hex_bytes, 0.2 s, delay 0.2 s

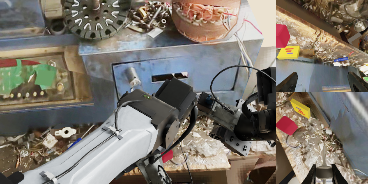R 142 645 350, -47 79 38, 45 -16 88, 27. L -56 615 293, -31 90 31, -80 -8 -59, 88. Camera 712, -5 81 58, 100 6 0

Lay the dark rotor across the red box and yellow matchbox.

8EE64B81374389395ABE67D69597A678B8337D00BC
